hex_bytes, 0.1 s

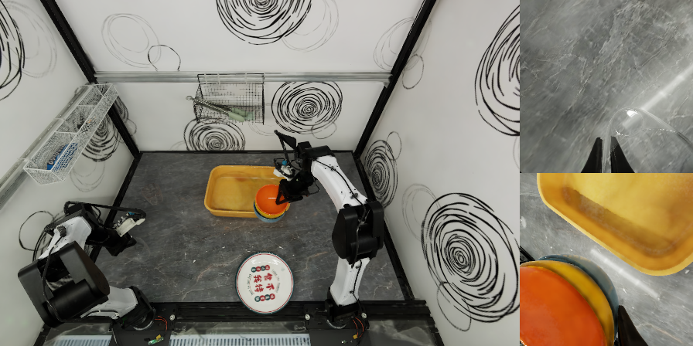R 81 705 465, -50 86 -8, 78 49 39, 24. L -457 808 354, 26 93 27, 77 -3 -64, 7. Camera 883, 0 76 65, 100 -1 0

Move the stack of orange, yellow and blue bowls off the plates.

8138A77B47F382A878FFF800800800800800800FFF
